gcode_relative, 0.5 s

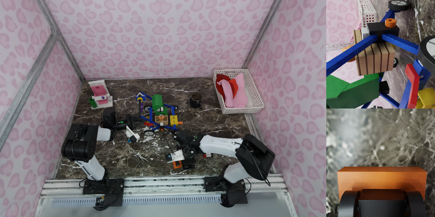R 125 -96 20, -4 25 -97, 98 21 1, 93. L 318 118 115, 29 -93 -21, -6 20 -98, 0. Camera -178 11 986, 55 -1 -83, -2 -100 0

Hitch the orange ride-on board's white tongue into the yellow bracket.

T1 G91 G1 X0.0 Y0.1 Z0.4 A0.0 B0.0 C0.0 S53.0
T2 G91 G1 X-1.8 Y5.6 Z1.8 A-0.6 B3.6 C0.8 S13.0
